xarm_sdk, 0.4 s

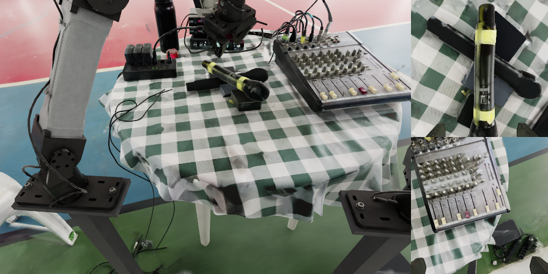R 269 -357 321, 49 -2 -87, -2 -100 1, 92. L 356 17 155, 31 6 -95, 71 -68 19, 64. Camera -252 0 412, 72 11 -68, 10 -99 -5
right.set_servo_cartesian([269.4, -357.0, 321.0, 179.2, -29.2, -0.9])
right.set_gripper_position(850)
left.set_servo_cartesian([355.6, 17.4, 155.2, 168.9, -14.7, 49.2])
left.set_gripper_position(590)

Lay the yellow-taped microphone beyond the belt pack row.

left.set_servo_cartesian([362.7, 14.2, 137.2, 168.9, -13.6, 48.3])
left.set_gripper_position(586)
